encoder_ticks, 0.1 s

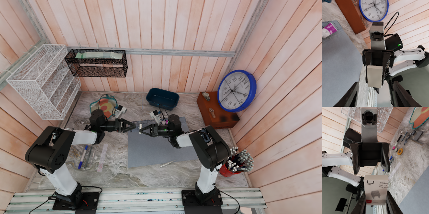R joints 25 105 41 55 -63 58, 298 1 166, 3 100 -7, 41 -7 -91, 29. L joints -15 103 43 54 73 -60, 320 49 181, 3 -100 -4, -40 -5 92, 54. Camera -105 -59 853, 64 -5 -77, -3 -100 4
2335,3242,2518,2677,1331,2710,29,1875,3221,2533,2659,2877,1368,54

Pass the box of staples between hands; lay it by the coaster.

2339,3230,2535,2725,1323,2732,22,1872,3211,2544,2704,2890,1361,54
